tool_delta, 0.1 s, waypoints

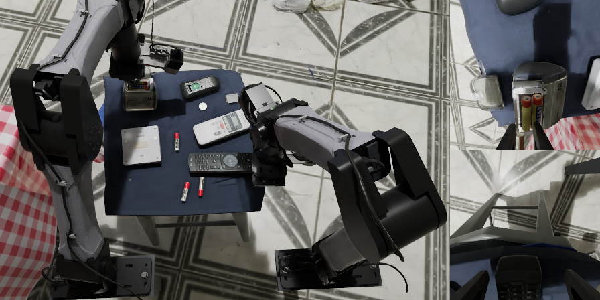R 78 817 274, -3 100 3, 2 3 -100, 81. L -215 738 456, -8 100 -2, 3 -2 -100, 20. Camera 814, -1 93 36, 100 1 0

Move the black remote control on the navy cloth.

R499492499504498499499 L500499499501500501499
